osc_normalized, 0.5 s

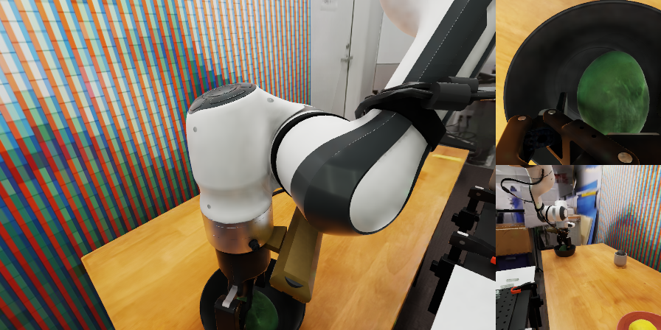R 397 544 41, 0 -1 -100, -48 88 0, 88. Camera 188 685 424, 71 -55 -44, -64 -76 -8

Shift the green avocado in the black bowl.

[0.003, -0.001, -0.005, 0.001, -0.004, 0.004, -0.09]
